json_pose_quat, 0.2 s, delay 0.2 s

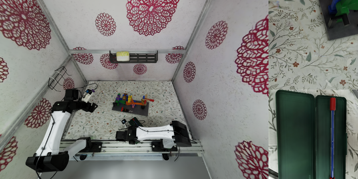R 93 -53 121, 45 -2 -89, 55 -78 30, 36. L 257 271 253, 52 -24 -82, -42 -91 0, 86. Camera -118 -61 887, 64 -1 -77, -1 -100 0
{"right": {"position": [0.093, -0.053, 0.121], "rotation": [0.089, 0.917, 0.323, 0.216], "gripper": 0.036}, "left": {"position": [0.257, 0.271, 0.253], "rotation": [0.065, 0.932, -0.203, 0.294], "gripper": 0.086}}

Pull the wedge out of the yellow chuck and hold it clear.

{"right": {"position": [0.142, -0.037, 0.157], "rotation": [0.078, 0.924, 0.198, 0.318], "gripper": 0.041}, "left": {"rotation": [0.064, 0.932, -0.203, 0.294]}}
